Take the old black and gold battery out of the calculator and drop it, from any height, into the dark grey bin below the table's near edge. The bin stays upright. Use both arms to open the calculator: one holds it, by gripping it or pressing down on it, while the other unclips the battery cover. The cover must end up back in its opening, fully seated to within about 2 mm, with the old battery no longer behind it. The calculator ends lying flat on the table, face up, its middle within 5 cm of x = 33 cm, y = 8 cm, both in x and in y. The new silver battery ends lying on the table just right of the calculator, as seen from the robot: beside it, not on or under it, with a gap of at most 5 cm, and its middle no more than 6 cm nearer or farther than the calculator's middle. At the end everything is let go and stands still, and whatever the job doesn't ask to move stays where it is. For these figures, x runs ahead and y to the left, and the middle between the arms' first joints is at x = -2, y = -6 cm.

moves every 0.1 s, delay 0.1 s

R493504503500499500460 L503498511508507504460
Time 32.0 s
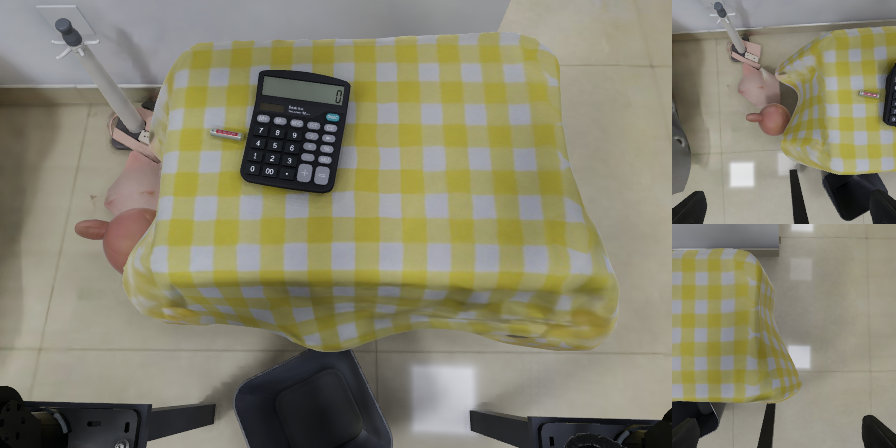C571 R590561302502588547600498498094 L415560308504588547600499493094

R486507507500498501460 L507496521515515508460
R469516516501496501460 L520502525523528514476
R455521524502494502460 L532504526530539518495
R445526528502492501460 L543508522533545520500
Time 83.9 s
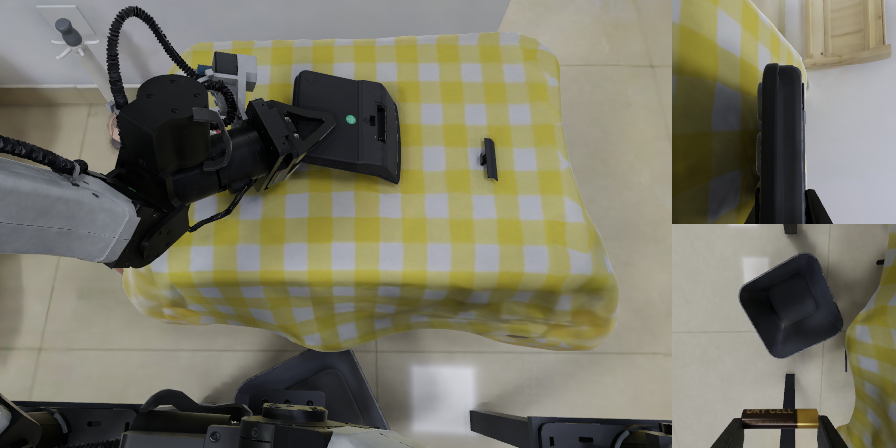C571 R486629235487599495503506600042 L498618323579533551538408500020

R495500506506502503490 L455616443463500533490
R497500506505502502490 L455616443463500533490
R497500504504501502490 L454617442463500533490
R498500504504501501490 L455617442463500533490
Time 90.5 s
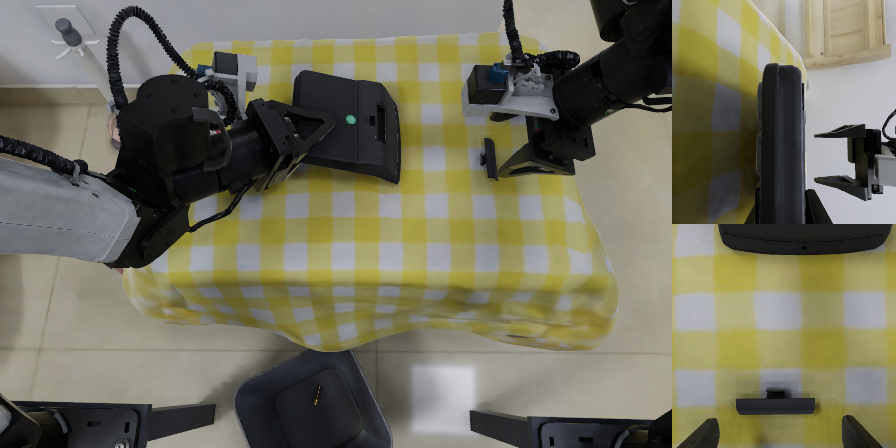C571 R549626319454589501503500600071 L498618323579533551538408500020

R499512497500500507500 L455616443463500533490
R499516497500500509500 L454617443463500533490
R499520496500499510500 L454617443463500533490
R498518497501499508500 L455617442463500533490
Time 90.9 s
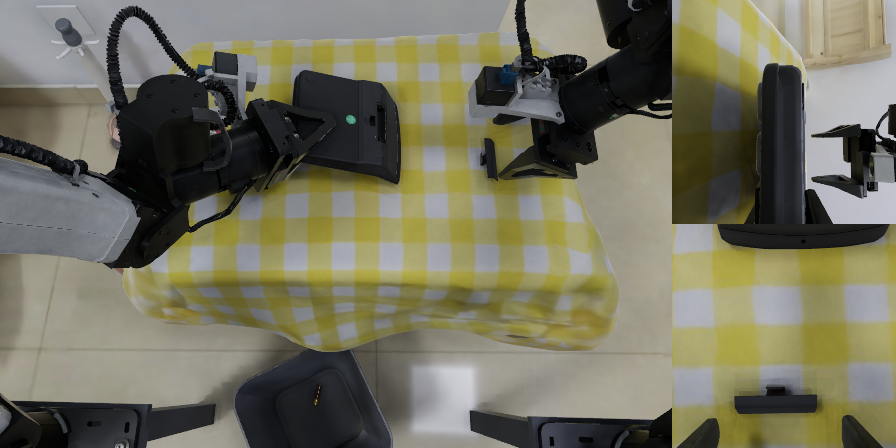C571 R550628318449586501504502600071 L498618323579533551538408500020

R496514498502499507500 L455617443463500533490
R495508498502499505500 L455617443463500533490
R496506499502499504500 L455617443463500533490
R497506498501499503500 L454617443463500533490
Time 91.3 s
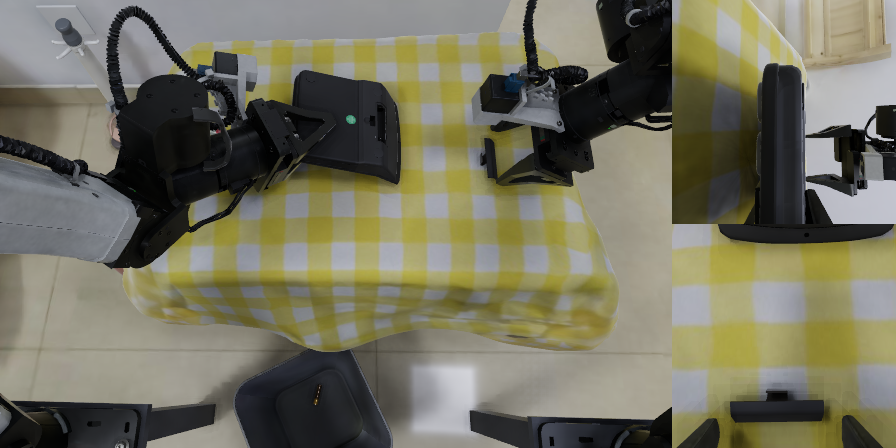C571 R550631318445584501504502600071 L498618323579533551538408500020

R498507497 L454617443463500533490
R498507497 L455617442463500533490
R498506497 L455617443463500533490
R498505497 L455617443463500533490
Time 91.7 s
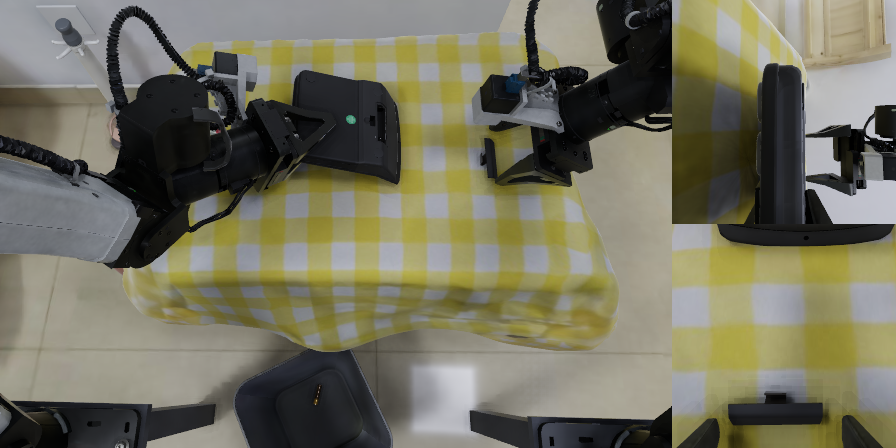C571 R549631318444583501503501600071 L498618323579533551538408500020

R499503498 L454617443463500533490
L454617443463500533490
L455617442463500533490
R500501500500500500471 L455617443463500533490
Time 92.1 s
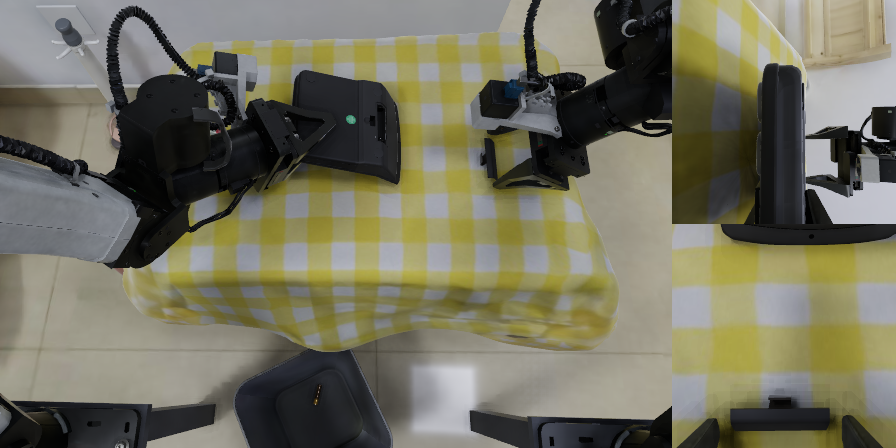C571 R549632318443582501503501600071 L498618323579533551538408500020

R500501499500500500471 L455617443463500533490
R500501499500500500484 L455617443463500533490
R500500499500500499489 L454617443463500533490
R500500499500500499489 L454617442463500533490
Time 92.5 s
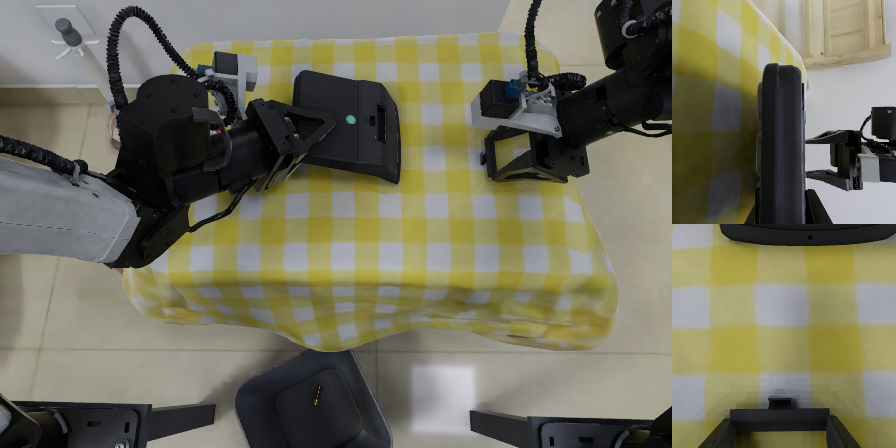C571 R549633318443582501503501600053 L498618323579533551538408500020

R500500499500500499489 L455617442463500533490
R500495498499500499490 L455617443463500533490
R500491496 L455616443463500533490
R500478497 L455617443463500533490
R499467497 L454617443463500533490
R490457500498502499490 L454617442463500533490
R481450507499504499490 L455617442463500533490
R467453510499506500490 L455617443463500533490
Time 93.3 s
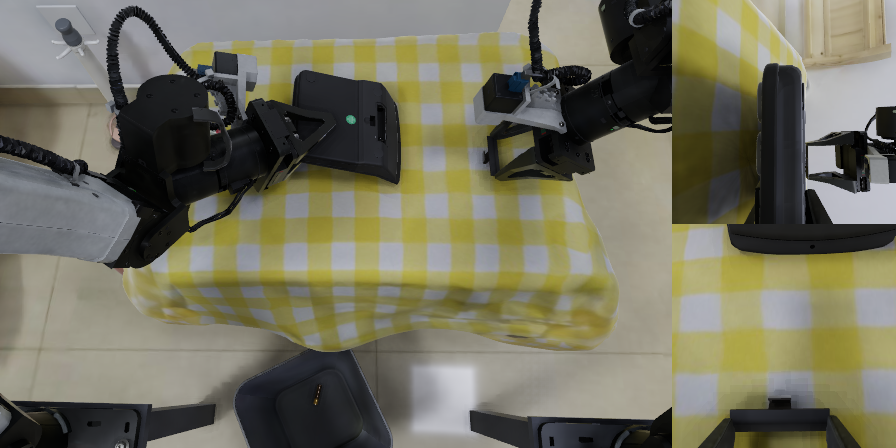C571 R549628318443582500504503600053 L498618323579533551538408500020

R454460508497506500490 L455616443463500533490
R447466507497505499490 L455617443463500533490
R445467510499503499490 L454617443463500533490
R450473511501502499490 L455617442463500533490
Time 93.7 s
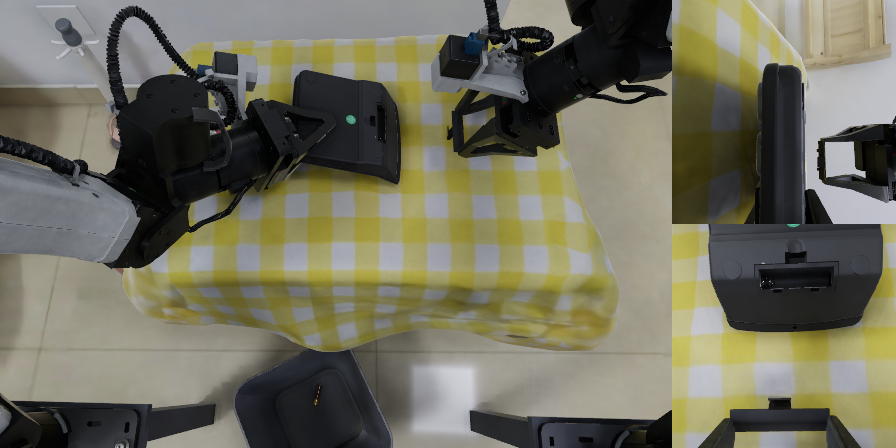C571 R534619321442581500504503600053 L498618323579533551538408500020

R456482511502501498490 L454617443463500533490
R468496509501502497490 L454617443463500533490
R475503510501502497490 L455617443463500533490
R483503511502503497490 L455617443463500533490
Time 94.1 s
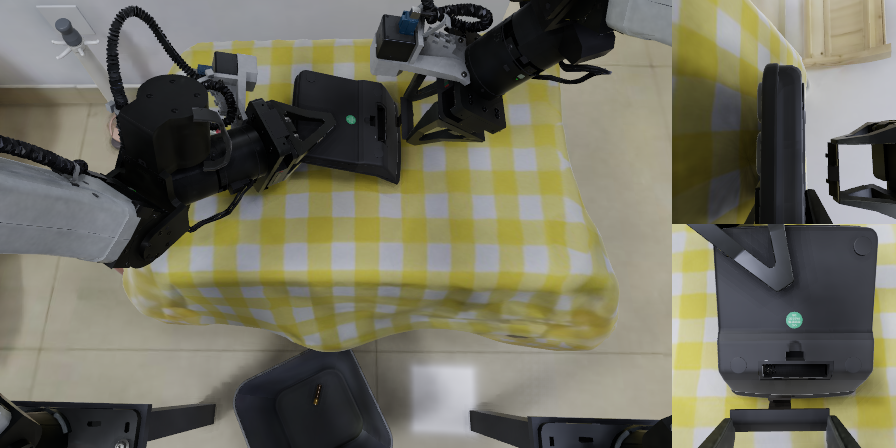C571 R520616321441581498502504600053 L498618323579533551538408500020

R487499513504503498490 L454617442463500533490
R491495514505503499490 L454617443463500533490
R493493514506502499490 L455617443463500533490
R494493513505502499490 L455616443463500533490
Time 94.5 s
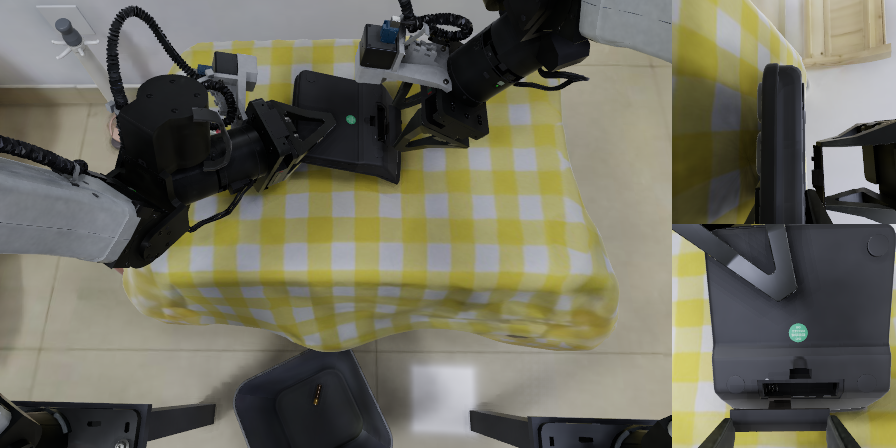C571 R518618321442582497503505600053 L498618323579533551538408500020

R494493512505501499490 L454617443463500533490
R494493511505501499490 L454617443463500533490
R494493511505501499490 L454617442463500533490
R495493510504501499490 L454617443463500533490
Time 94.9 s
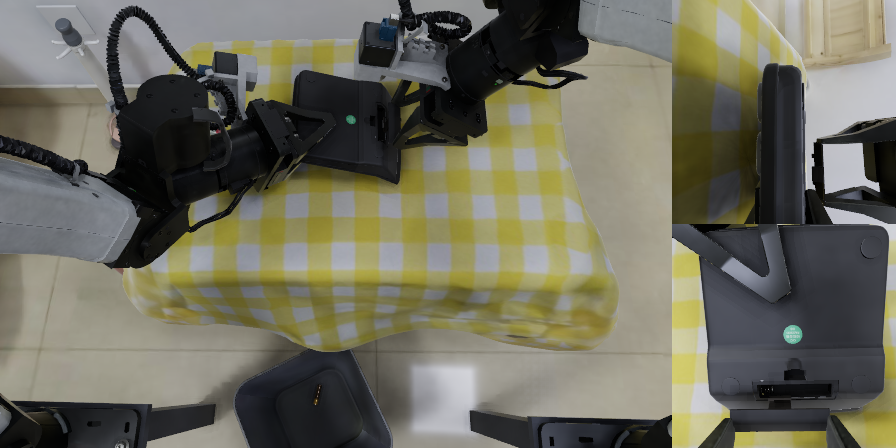C571 R517618322443582499504504600053 L498618323579533551538408500020

R497495507503501499490 L455617443463500533490
R499498503 L455616443463500533490
L455617443463500533490
L454617443463500533490
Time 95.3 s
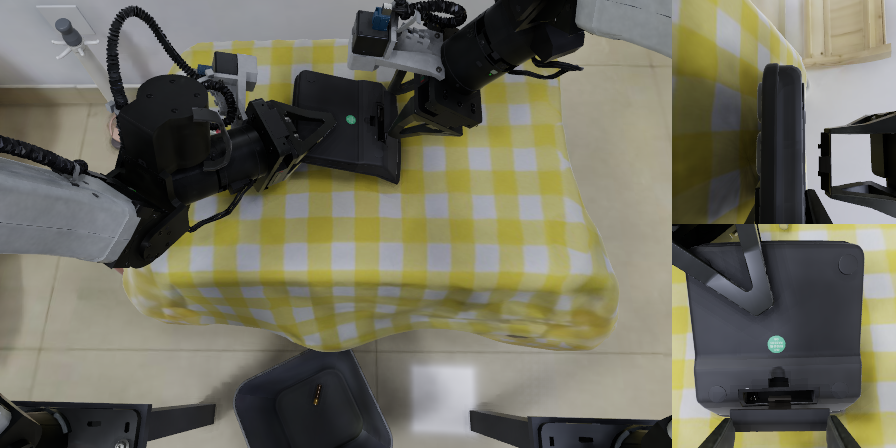C571 R516616324443582502504501600053 L498618323579533551538408500020

L454617442463500533490
L454617443463500533490
R499502499 L455617443463500533490
R497504499499499501490 L455616443463500533490
R496506499498498501490 L455617443463500533490
R496508499498498501490 L454617443463500533490
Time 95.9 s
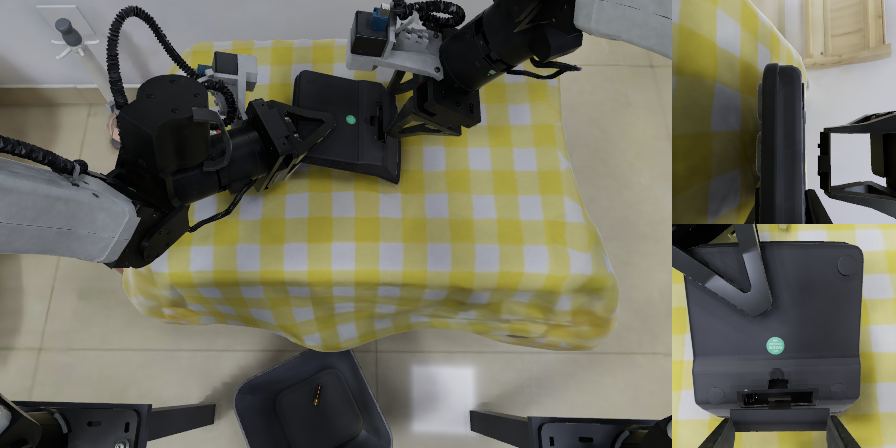C571 R516617324443582502504501600053 L498618323579533551538408500020

R496505499498498502490 L454617443463500533490
R496500500 L454617442463500533490
R496497500 L454617443463500533490
R496496500 L455617443463500533490
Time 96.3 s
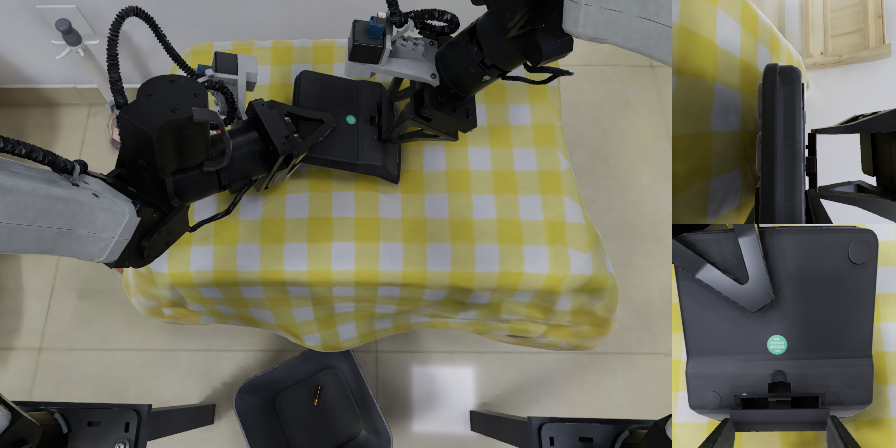C571 R516619324444583500504503600053 L498618323579533551538408500020

R496496500 L455616443463500533490
R496496500 L454617443463500533490
R497497500 L454617443463500533490
R497498499 L454617443463500533490
R498499499 L455617443463500533490
L455617443463500533490
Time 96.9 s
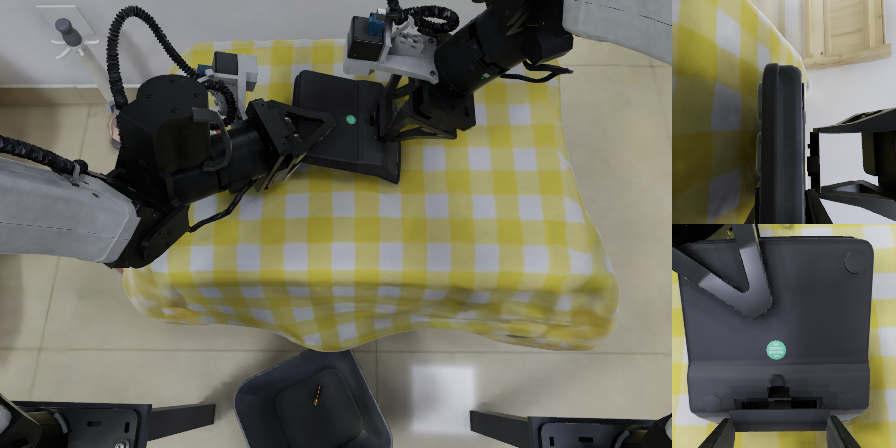C571 R515618324443582500504503600053 L498618323579533551538408500020

L454617443463500533490
L454617443463500533490
L454617443463500533490
R501501500 L454617443463500533490
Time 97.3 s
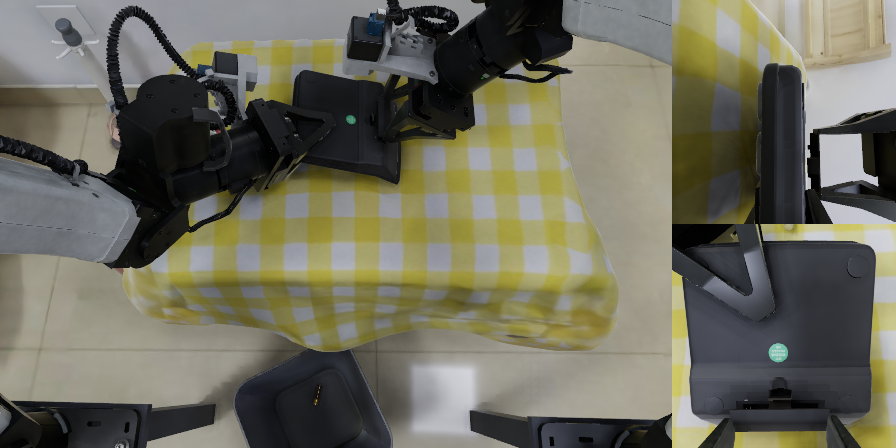C571 R515618324442581499503503600053 L498618323579533551538408500020

R500502500 L455617443463500533490
R499503500 L455617443463500533490
R499505499 L454617442463500533490
R499505499 L454617443463500533490
R498505499 L455617443463500533490
R499506498 L455616443463500533490
R499505498 L454617443463500533490
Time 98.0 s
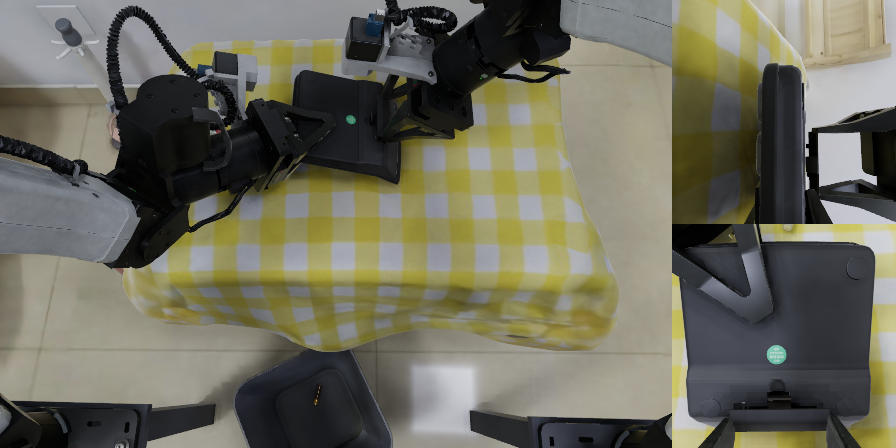C571 R514619324442581500502502600053 L498618323579533551538408500020

R500505498 L454617443463500533490
R500505498 L454617443463500533490
R500505498 L455617443463500533490
R501505498 L455617443463500533490
R501505498 L454617442462500533490
R502504498 L454617443463500533490
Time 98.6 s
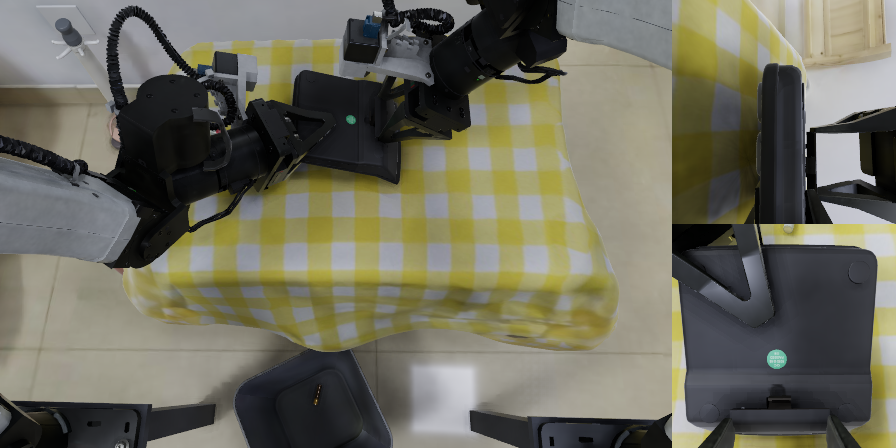C571 R514619324442581500502502600053 L498618323579533551538408500020

R502503498 L454617443463500533490
R502502498 L455617443463500533490
R502502498 L454617443463500533490
R502502498 L454617442463500533490
R502502498 L454617443463500533490
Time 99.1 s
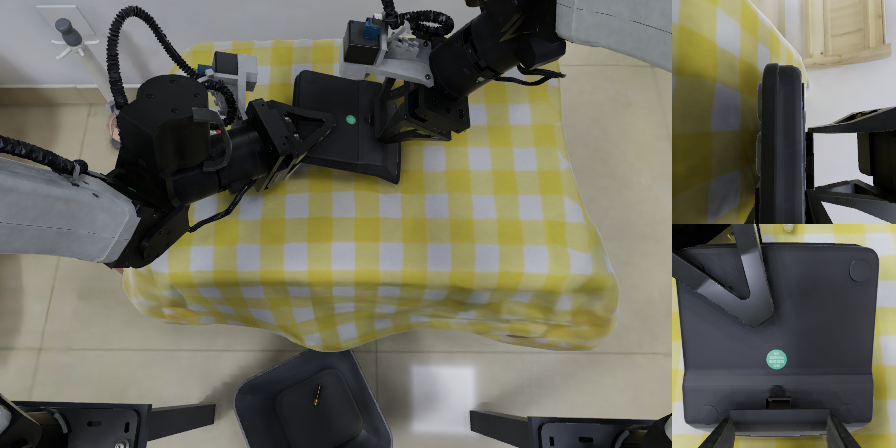C571 R514619324441581500502502600053 L498618323579533551538408500020

R502502499 L455617443463500533490
R502501499 L455616443463500533490
R502501499 L454617443463500533490
R502501499 L455617443463500533490
R502501499 L454617443463500533490
R502501499 L454617443463500533490
R501501499 L454617443463500533490
L455617443463500533490
L455617443463500533490
L454617443463500533490
L454617443463500533490
R501501500500500500514 L454617443463500533490
R501501500500500500511 L455617443463500533490
R501501500500500500508 L455617443463500533490
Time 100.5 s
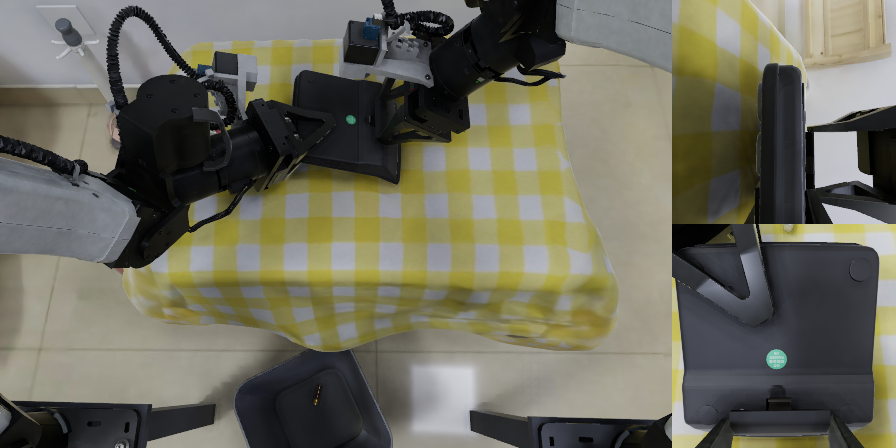C571 R514620324442581500502502600060 L498618323579533551539408500020

L454617443463500533490
R500495501501500502500 L454617443463500533490
R501492501501500505500 L455617442462500533490
R500489500500500506500 L455617443463500533490
R498487499500500506500 L454617443463500533490
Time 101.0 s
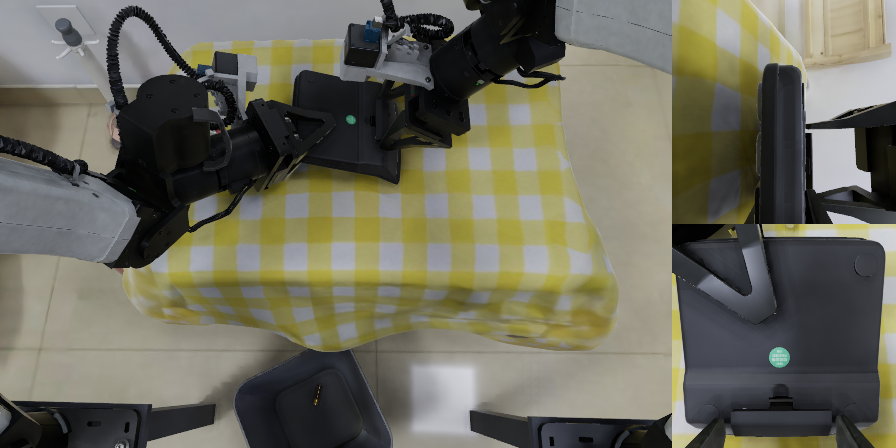C571 R514620324442581499502503600064 L498618323579533551539408500020

R497486499501500506500 L454617443463500533490
R497486499501499506500 L454617443463500533490
R497486500501499506500 L455617443463500533490
R497486500501499506500 L454617443463500533490
R497486500501499506500 L454617443463500533490
R497486500501499505500 L454617443463500533490
R498487500502500504500 L455617443463500533490
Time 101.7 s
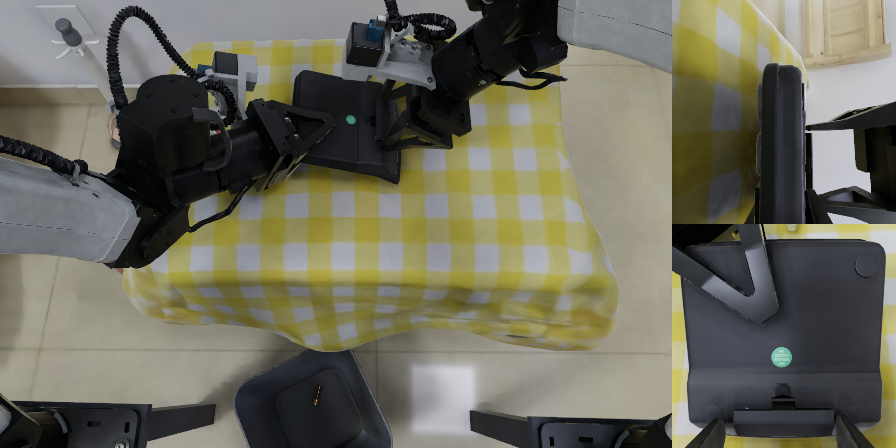C571 R514620323440580498502504600064 L498618323579533551539408500020

R499489501502500503500 L455617443463500533490
R499490501502500502500 L454617443463500533490
R499491502503500502500 L454617443463500533490
R499494502 L455617442463500533490
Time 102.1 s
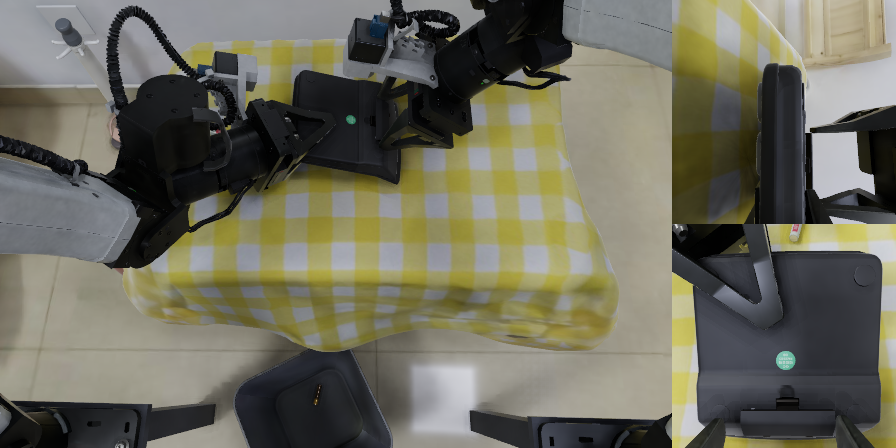C571 R513618323438578498502504600064 L498618323579533551539408500020

R500497502 L455617443463500533490
L454617443463500533490
R500502501 L455617443463500533490
R500502501 L455617443463500533490
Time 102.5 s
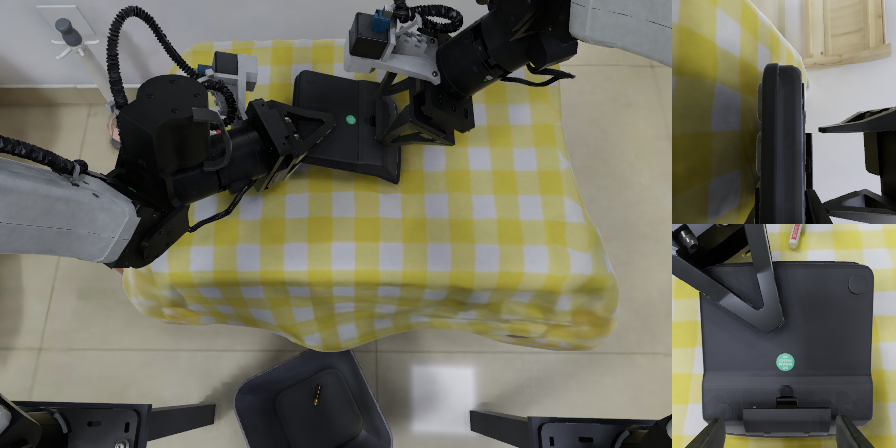C571 R513617323437578499502503600064 L498618323579533551539408500020

R500502501 L454617443462500533490
L454617443462500533490
L455617443463500533490
L455617443463500533490
L454617443462500533490
L454617443462500533490
R500501500500500499460 L454617443463500533490
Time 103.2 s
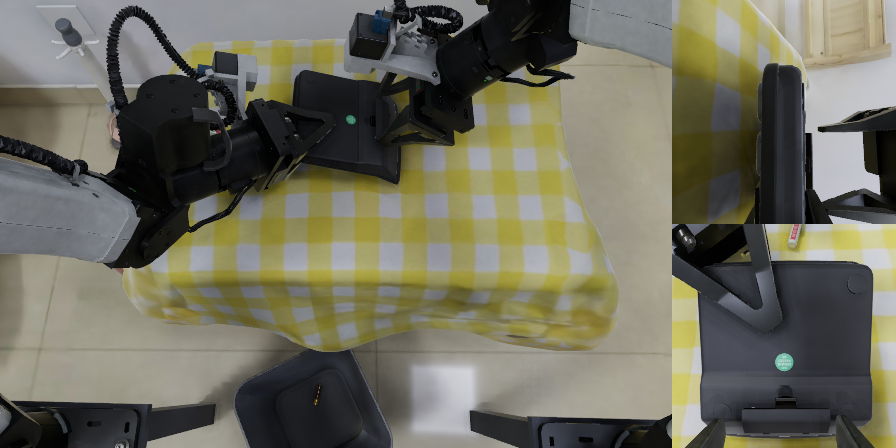C571 R513617323437578499502502600064 L498618323579533551539408500020

R500501500499500499460 L455617443463500533490
R500501500499500499476 L454617443462500533490
R500501500499500499495 L454617443462500533490
R500502501 L455617443463500533490
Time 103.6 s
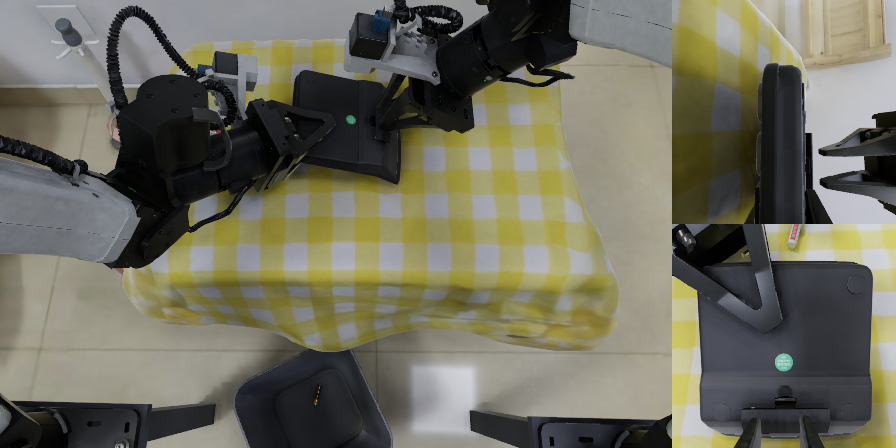C571 R513617323437578499502502600022 L498618323580533551539408500020

R500503502 L455617442462500533490
R499506502 L454617443462500533490
R499509502 L454617443463500533490
R499512500499500498500 L455617442463500533490
R499516498498500497500 L454617443462500533490
R499519496497500496500 L454617443463500533490
R500523495496499496500 L454617443462500533490
R501526494495500495500 L454617443462500533490
R501528492494499494500 L455617442462500533490
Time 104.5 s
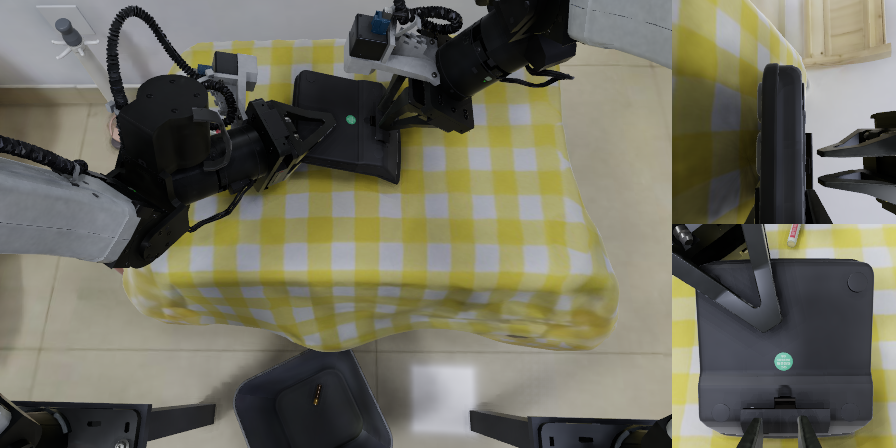C571 R513618323437578499502503600021 L498618323580533551539408500020

R501527491494499494500 L455617442462500533490
R501527489494499494500 L454617443462500533490
R501527489494499494500 L454617443462500533490
R501528488494499494500 L454617443462500533490
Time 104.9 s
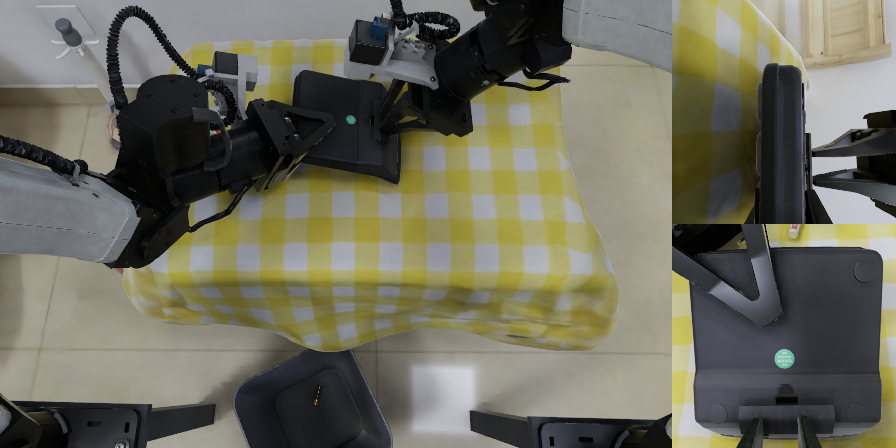C571 R514619323438578498502504600021 L498618323580533551539408500020

R501528488494499494500 L455617443462500533490
R501528488494499494500 L454617443462500533490
R501528488494499494500 L454617443463500533490
R501528488494499494500 L454617443462500533490
R501526489494499494500 L455617442462500533490
R501526489494499494500 L454617443462500533490
R501526489494499494500 L454617443463500533490
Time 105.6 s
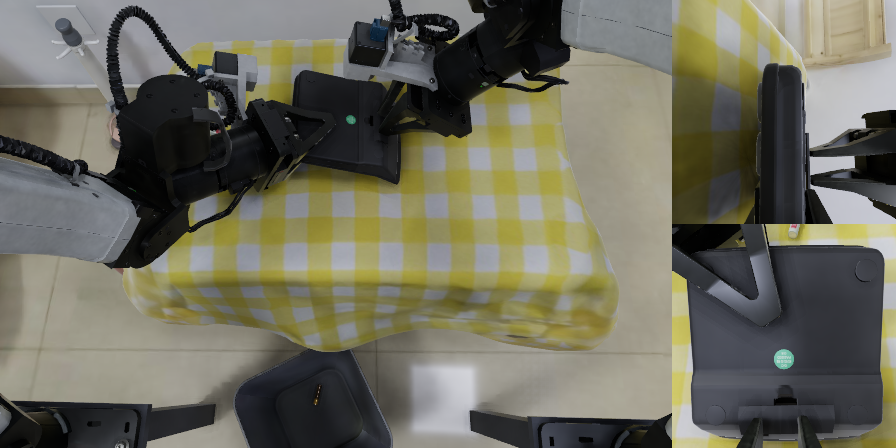C571 R514620323438578498502504600021 L498618323579533551539408500020

R501525489494499494500 L455617443463500533490
R502525490494499494500 L455617443462500533490
R503526490494499494500 L454617443462500533490
R504526492496499494500 L454617443463500533490
R506526494496499494500 L454617443463500533490
R508526495497500495500 L455617443462500533490
R510527496497500495500 L454617443462500533490
R510527496497500495500 L454617443463500533490
R511526497498500494500 L454617443463500533490
R510526496497500494500 L455617442463500533490
R509526496497500493500 L455617443463500533490
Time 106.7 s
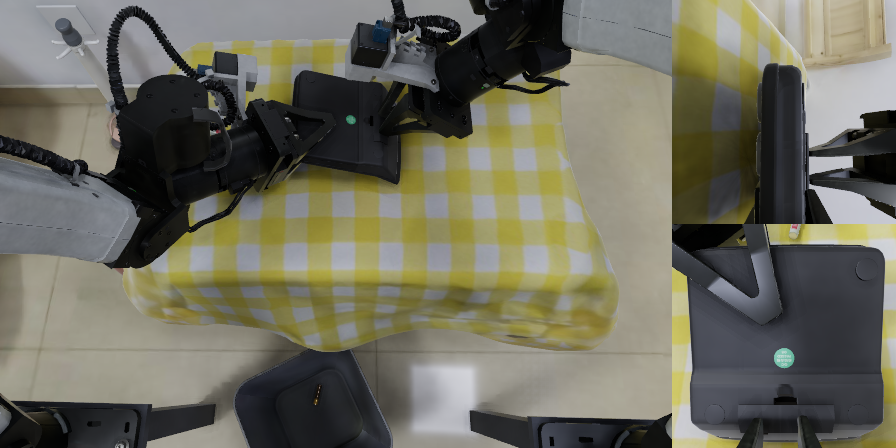C571 R514620323437578498502503600020 L498618323579533551539408500020

R509526495497500493500 L455617443463500533490
R509526495497500493500 L454617443463500533490
R509525496497500494500 L454617443463500533490
R509525496497501494500 L455617443463500533490
R509525496497501494500 L455617443463500533490
R509525495497501493500 L454617443463500533490
R509525496497501493500 L455617443463500533490
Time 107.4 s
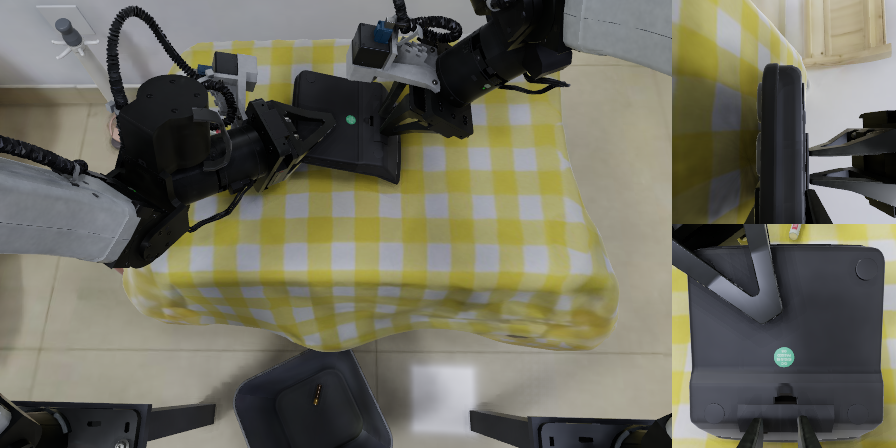C571 R514620323436577498501503600020 L498618323579533551539408500020

R509525496497501493500 L455617443463500533490
R510525496497501493500 L454617443463500533490
R512525497497501493500 L454617443463500533490
R513526497497501493500 L455617443463500533490
R513526497497500493500 L455617443463500533490
R510523497497500494500 L455617443463500533490
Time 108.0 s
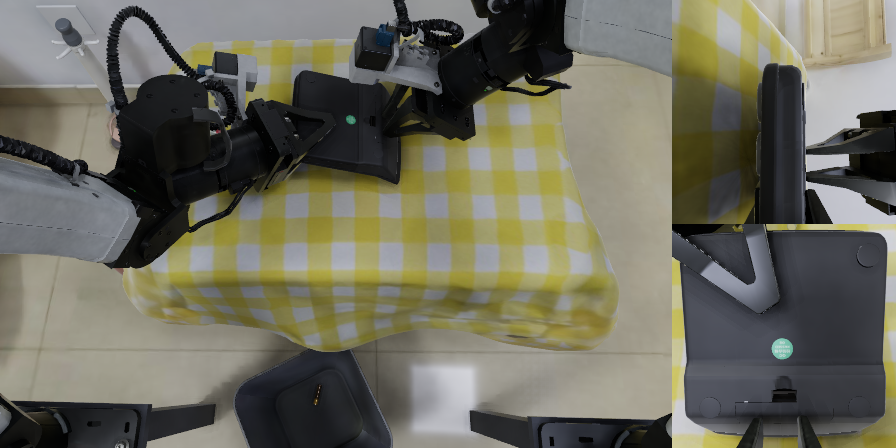C571 R515622323438579499503503600020 L498618323579533551538408500020

R506516497498499496500 L455617443463500533490
R505513497498499497500 L454617443463500533490
R504511497 L455617443463500533490
R503508498 L455617443463500533490
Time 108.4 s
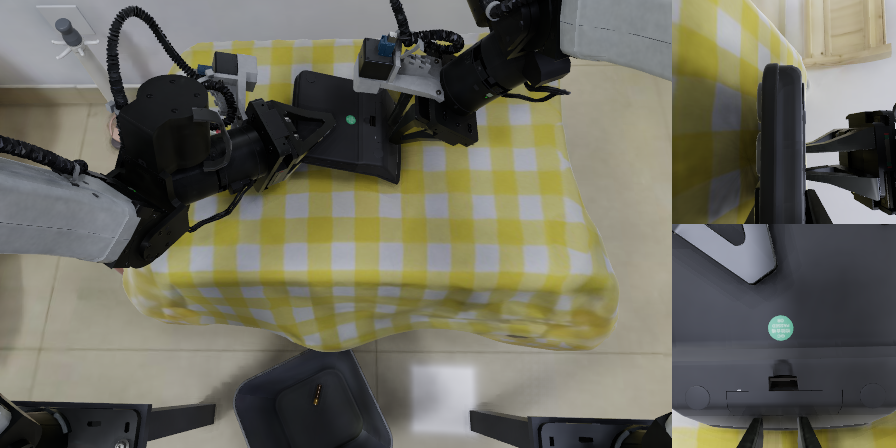C571 R517625323441581498503505600020 L498618323579533551538408500020

R502507498 L455617443463500533490
R502507498 L454617443463500533490
R501507498 L454617443463500533490
R503503499 L455617443463500533490
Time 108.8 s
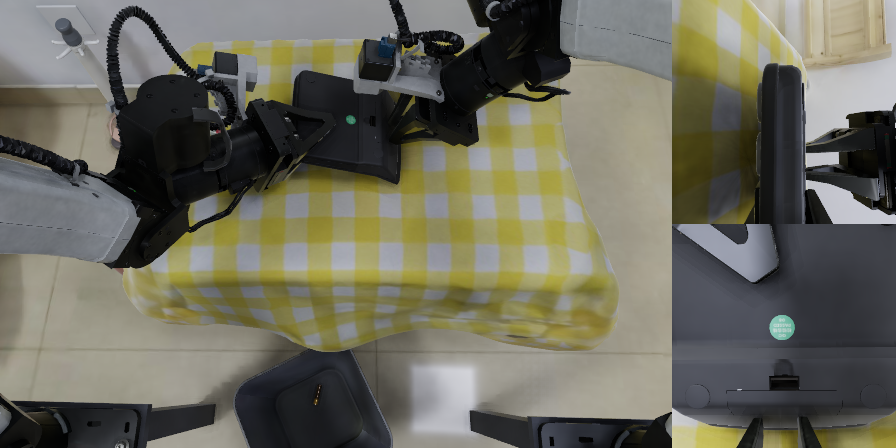C571 R517625323441581498502504600020 L498618323579533551538408500020

R505500499 L455617443463500533490
R511493496 L454617443463500533490
R513483492496500499500 L455617443463500533490
R523473488494499499500 L456613444464500532490
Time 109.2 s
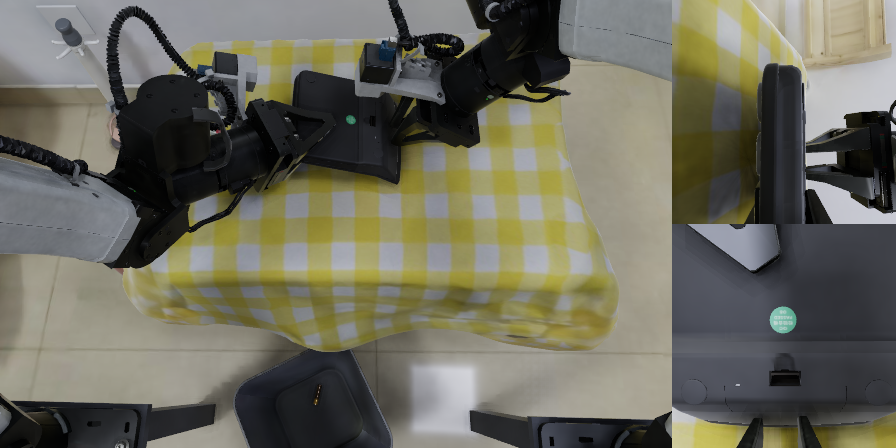C571 R518626323442582497501505600020 L498618323579533551538408500020

R532462487493499499500 L457608445465500531490
R535449498498499501500 L460597449467500529490
R535439506503500504500 L464585453470501526490
R527440511507500505500 L467573457473501524490
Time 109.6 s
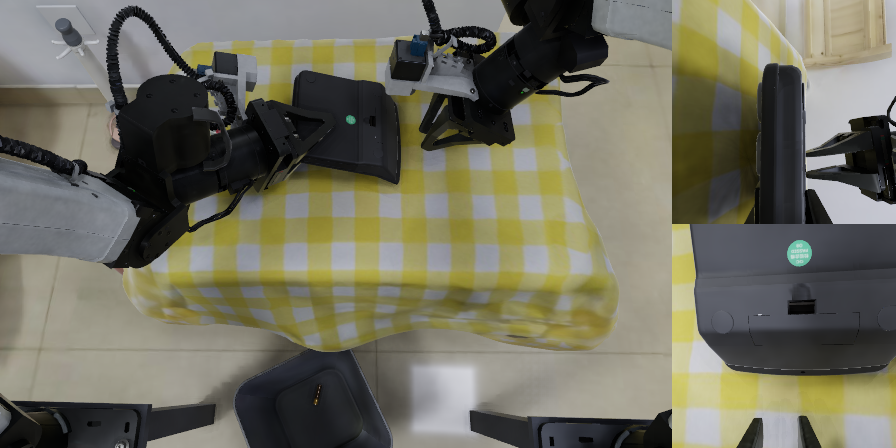C571 R528623321445583491502512599020 L497618322579534551539408500020

R519445511509500506500 L471562461476501520490
R508456505507499505500 L476551467479501517490
R501464500505499505500 L481540474483501513490
R498467498504499505500 L486529480486501510490
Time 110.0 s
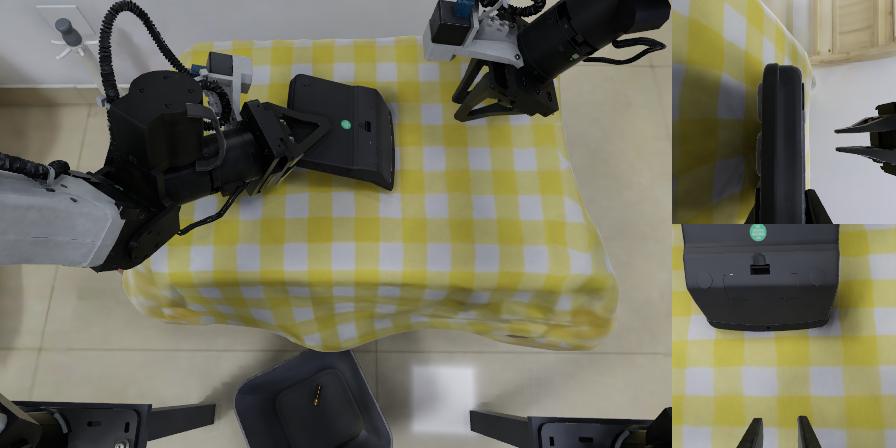C571 R535616325445583495502508600020 L496617320578538549542409503020

R498468499504500505500 L490519485490501507490
R497468500504500505500 L494507491494502503490
R497468500504500505500 L499495496497502500490
R497471501504500505500 L503484502501502498490
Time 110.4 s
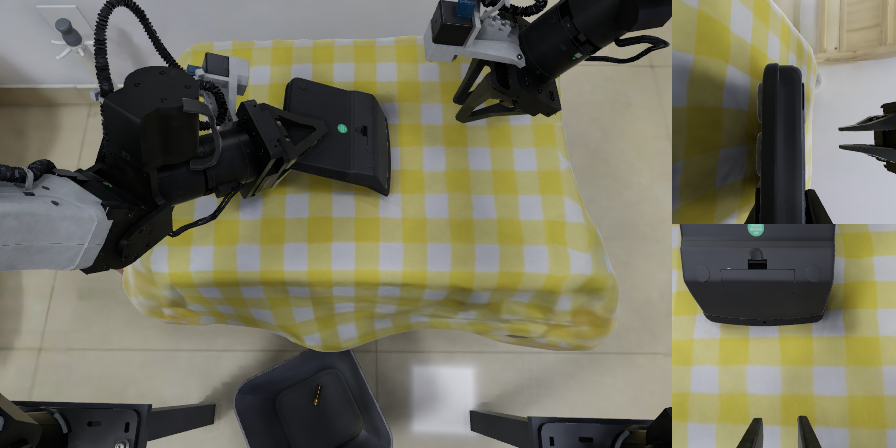C571 R535614325444583494501507600020 L495616319577541548544410506020

R498479500503501504500 L507472506505502495490
R499492499 L504477496509509504490
L499487483512516515490
R500505499 L493492460518526526490
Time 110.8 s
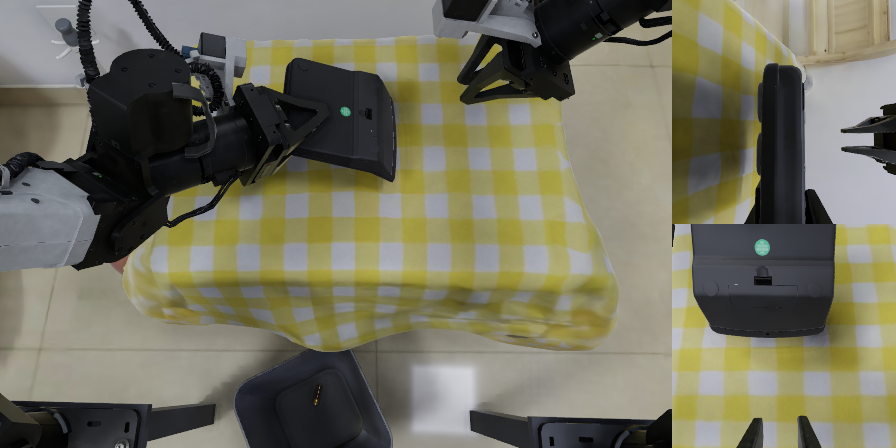C571 R534607325441581498501503600020 L496609320579537549543410498020

R501505499 L489495444523535534490
R493506500497503498515 L488494433527540535490
R486507500495506497515 L488496429529543535490
R468511502494508495509 L489500430530544532490
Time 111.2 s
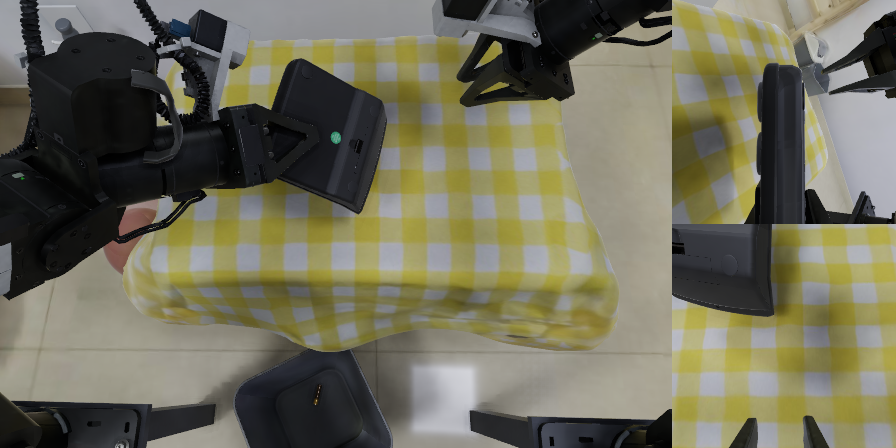C571 R534607325441580498503504600030 L493599306580545539559430461020

R452515505495510493500 L489503432530544531490
R439519508498509491500 L488507434530544529490
R435524513501509490500 L488508436531543527490
R436527516503510490500 L487510440533542526490
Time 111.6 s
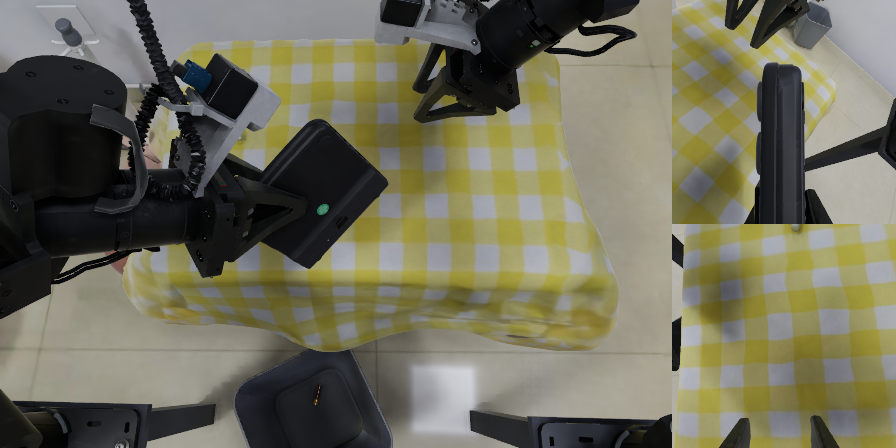C571 R519608321444582494507512599035 L491594287580555525548466419020

R437528518504510491500 L486512444534540525490
R437528519505511493500 L485514450536537524490
R435527519507510494500 L485515455538535523490
R435528518508510495500 L484520459538534522490
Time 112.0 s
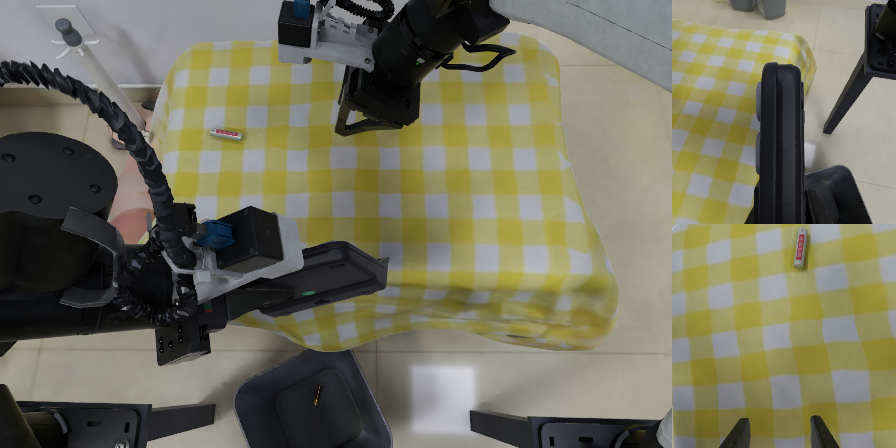C571 R499614321450586495512513598035 L490593269577562515513507401020

R433527518509509496500 L482527462538532523490
R434527518510508498500 L480538461536531523490
R436527518511507499500 L477546458534531524490
R449524517510506499500 L476552456528530523490
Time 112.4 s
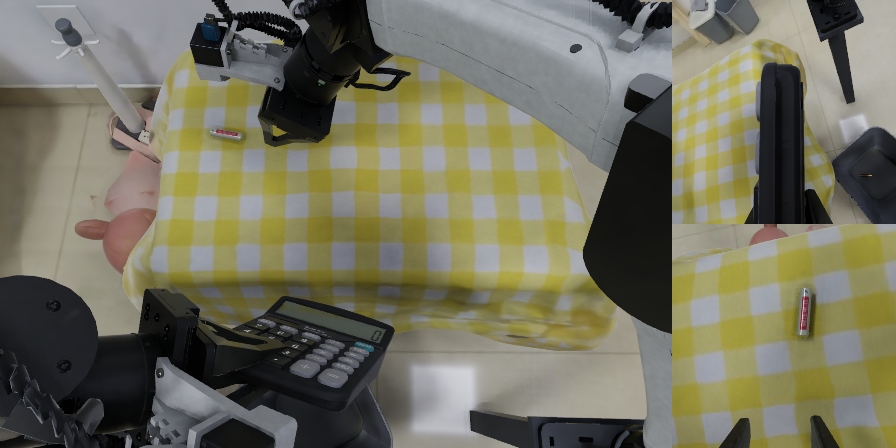C571 R480620322452588499516510598035 L489593252575565511475545414020

R460521517509506500500 L477551455524529521490
R476515516508505500500 L480546466518523517490
R485511516508505500500 L482540476514518515490
R489510515508504500500 L486530493510509511490
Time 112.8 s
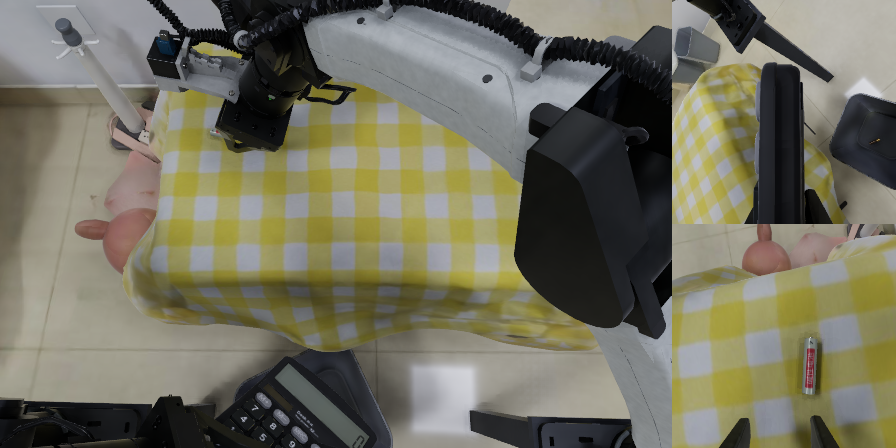C571 R470624322453588502518507598035 L485603234570572501443556440020

R488509514508503500500 L488524502507503509490
R488509513507502500500 L490521504505501509490
R489510513507502500500 L490520504504500509490
R489509510506501500500 L490520503503500508490
